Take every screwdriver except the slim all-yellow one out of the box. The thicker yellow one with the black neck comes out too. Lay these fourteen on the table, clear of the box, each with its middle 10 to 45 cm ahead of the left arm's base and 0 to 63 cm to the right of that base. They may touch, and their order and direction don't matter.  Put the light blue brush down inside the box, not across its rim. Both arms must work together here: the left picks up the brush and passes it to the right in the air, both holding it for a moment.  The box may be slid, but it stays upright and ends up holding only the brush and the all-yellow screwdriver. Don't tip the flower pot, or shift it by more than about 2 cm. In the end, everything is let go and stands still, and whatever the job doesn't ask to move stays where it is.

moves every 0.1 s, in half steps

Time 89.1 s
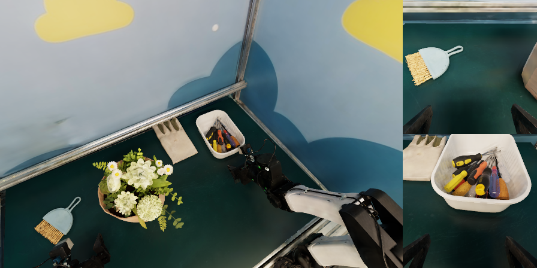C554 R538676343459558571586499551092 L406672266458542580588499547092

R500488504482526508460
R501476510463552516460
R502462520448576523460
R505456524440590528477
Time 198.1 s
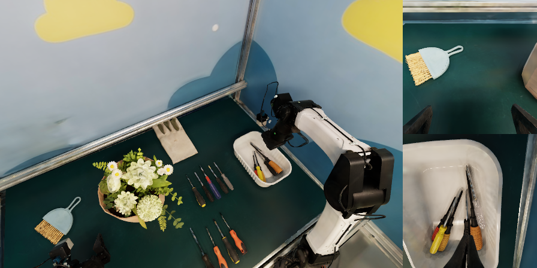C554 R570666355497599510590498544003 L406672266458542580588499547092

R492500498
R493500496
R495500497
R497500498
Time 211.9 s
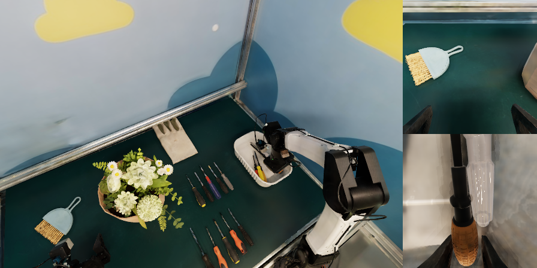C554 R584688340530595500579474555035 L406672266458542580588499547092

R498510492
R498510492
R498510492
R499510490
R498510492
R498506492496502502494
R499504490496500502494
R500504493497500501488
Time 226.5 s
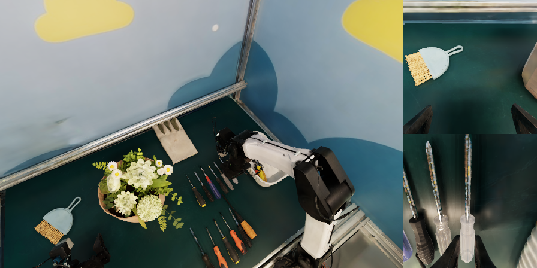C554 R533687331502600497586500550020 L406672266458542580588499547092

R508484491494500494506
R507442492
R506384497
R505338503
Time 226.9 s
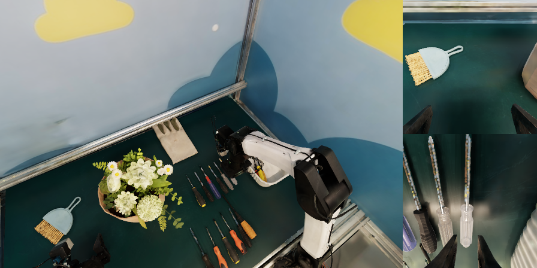C554 R533681331504600494586499550027 L406672266458542580588499547092

R551346523510516503495
R600376535514532504495
R648438548515546502493
R659482564517552503495
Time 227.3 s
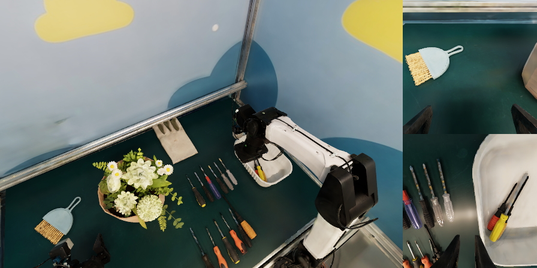C554 R547665338500600501594500534019 L406672266458542580588499547092

R638506561518546501500
R613506565523540504500
R562490552523524504500
R526480536520510502500
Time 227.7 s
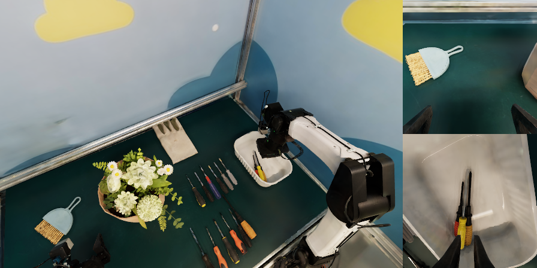C554 R565669345500600504599499513018 L406672266458542580588499547092

R502476520515502502500
R497476512513498501500
R498476508511500502500
R499476506509498501500
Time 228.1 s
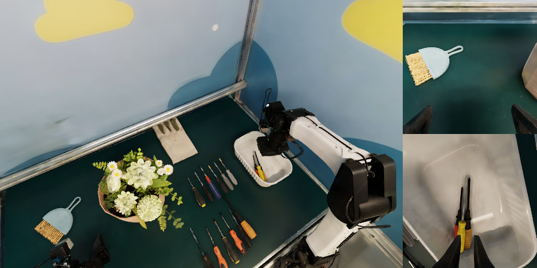C554 R565668347499600507599500513018 L406672266458542580588499547092

R500480504507500500500
R499488502
R499494502
hold
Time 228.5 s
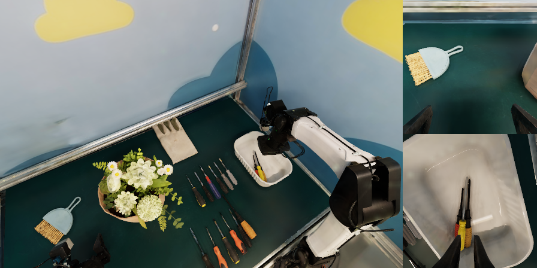C554 R565666347499600510599499513018 L406672266458542580588499547092

hold
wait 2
R504532514
R508566526
R510596527
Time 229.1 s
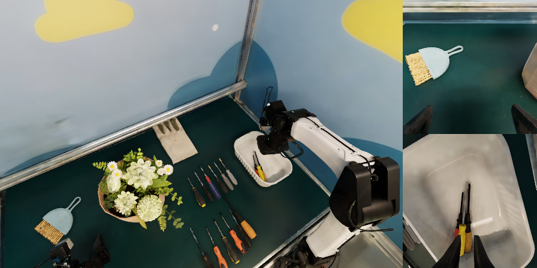C554 R565668349499599512599499513018 L406672266458542580588499547092

R510618522
R509602517
R508576514
R506550513
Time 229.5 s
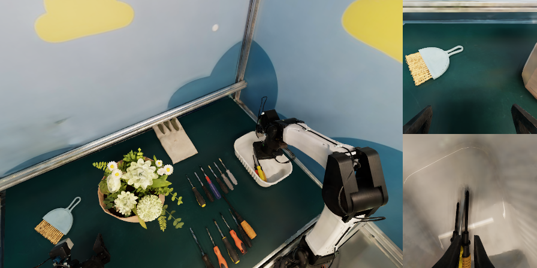C554 R565680350500599510599499513018 L406672266458542580588499547092

R507542508
R503538502
R500536496
R498532492494500499500
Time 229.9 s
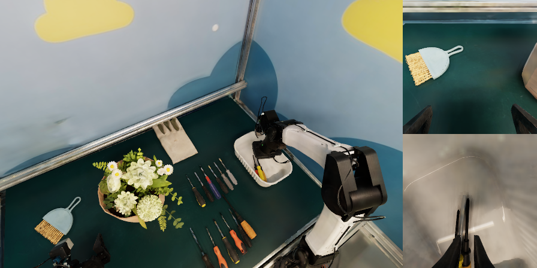C554 R565682352499599514599499513018 L406672266458542580588499547092

R494532490492500498500
R498534487492500498500
R497534489491500499500
R502538489491500499500
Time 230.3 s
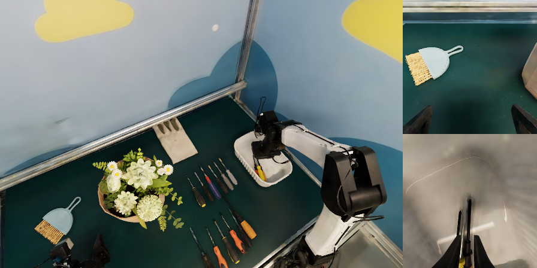C554 R564682352499599515599499513018 L406672266458542580588499547092

R506542490491502499500
R506546490491500499500
R504550489491500499500
R506544490491500499500
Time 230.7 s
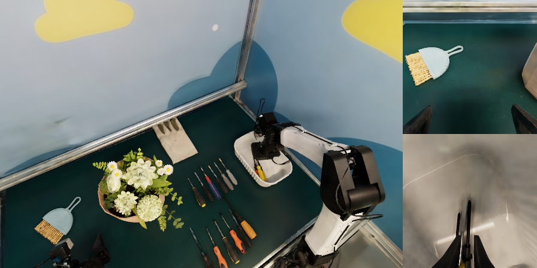C554 R564685352499599514599499513018 L406672266458542580588499547092

R504538489491500499500
R505532491491500499500
R505530491491500499500
R504530489491500499500
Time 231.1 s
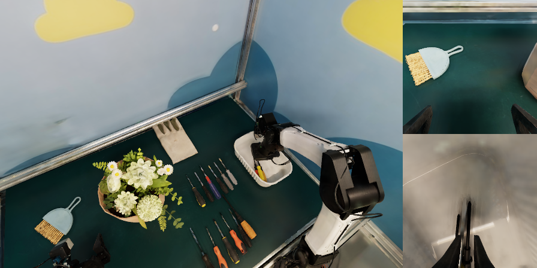C554 R564686352499599514599499513018 L406672266458542580588499547092

R504530489491500499500
R503524490494500499500
R504520489494500499500
R502512492
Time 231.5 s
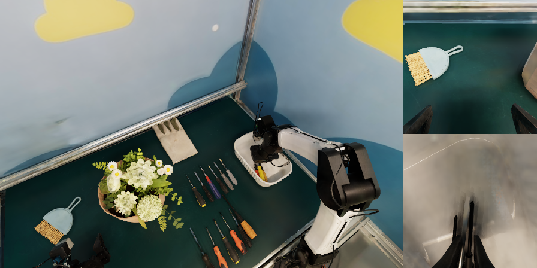C554 R564689351500599511599499513018 L406672266458542580588499547092

hold
R499496502
R499496502
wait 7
R499496502500500500510
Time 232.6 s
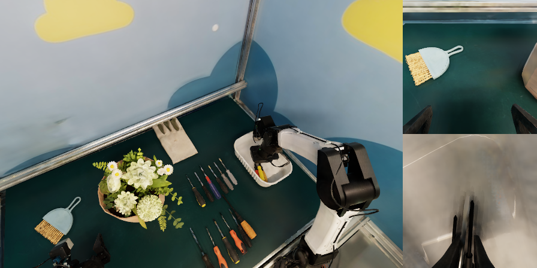C554 R564689350500599510599499513019 L406672266458542580588499547092

R501496503500500500510
R499496502500500500506
R499494502
R499474502
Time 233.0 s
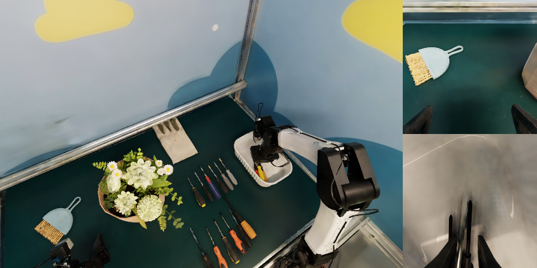C554 R565689351501599511599498513027 L406672266458542580588499547092

R499456502
R474456501502500501495
R450464494502500501495
R457478491502500501490
